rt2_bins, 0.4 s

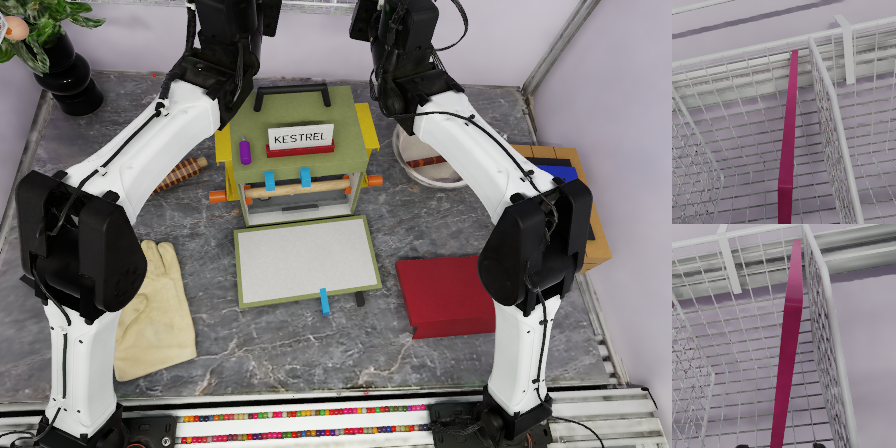R 631 -117 327, 100 0 -6, -1 -99 -16, 26. L 632 94 343, 100 0 0, 0 -98 -21, 26. Camera 12 22 734, 44 -10 -89, -5 -99 9

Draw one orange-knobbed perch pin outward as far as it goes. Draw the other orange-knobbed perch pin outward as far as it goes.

0 119 128 132 129 126 127 181 120 128 131 126 126 128 183
